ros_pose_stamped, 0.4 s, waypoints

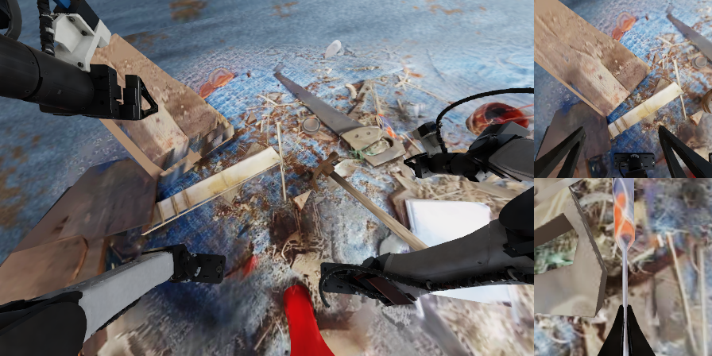R 349 -424 16, 48 18 -86, 35 -94 0, 6. L 280 276 306, 49 2 -87, -1 -100 -2, 93. Camera 56 1 554, 37 5 -93, 6 -100 -3
right_pose: {position: {x: 0.3494, y: -0.4237, z: 0.0157}, orientation: {x: -0.949, y: -0.171, z: -0.260, w: 0.047}}
right_gripper: {position: 0.0056}
left_pose: {position: {x: 0.2805, y: 0.2761, z: 0.3063}, orientation: {x: -0.967, y: 0.005, z: -0.256, w: 0.009}}
left_gripper: {position: 0.0932}

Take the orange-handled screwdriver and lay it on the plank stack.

right_pose: {position: {x: 0.3496, y: -0.4351, z: 0.0739}, orientation: {x: -0.949, y: -0.173, z: -0.259, w: 0.054}}
right_gripper: {position: 0.0000}
left_pose: {position: {x: 0.3152, y: 0.2033, z: 0.2919}, orientation: {x: -0.961, y: -0.051, z: -0.258, w: -0.085}}
left_gripper: {position: 0.0554}
